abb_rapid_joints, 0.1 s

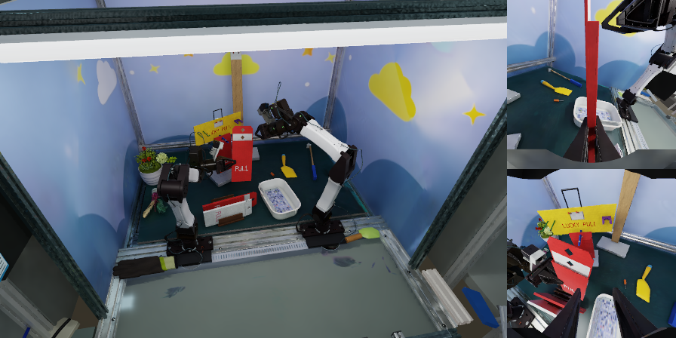R joints 41 80 99 -55 5 11, 295 -63 381, 68 46 -57, 49 -86 -10, 46. L joints -14 80 37 37 69 -13, 276 71 243, 11 -99 -3, -94 -12 32, 9. Camera -795 143 1051, 77 -12 -62, -15 -99 0
T_ROB_R: MoveAbsJ [40.8,79.8,99.5,-55.0,5.4,11.4], vmax, fine, tool0;
T_ROB_R: g_MoveTo 46.2;
T_ROB_L: MoveAbsJ [-14.5,80.4,36.7,36.9,69.2,-13.3], vmax, fine, tool0;
T_ROB_L: g_MoveTo 8.5;

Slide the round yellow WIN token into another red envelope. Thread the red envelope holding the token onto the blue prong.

T_ROB_R: MoveAbsJ [33.9,84.3,107.2,-56.3,-11.1,-0.4], vmax, fine, tool0;
T_ROB_R: g_MoveTo 39.7;
T_ROB_L: MoveAbsJ [-8.9,85.1,41.1,25.8,77.5,8.3], vmax, fine, tool0;
T_ROB_L: g_MoveTo 0.0;
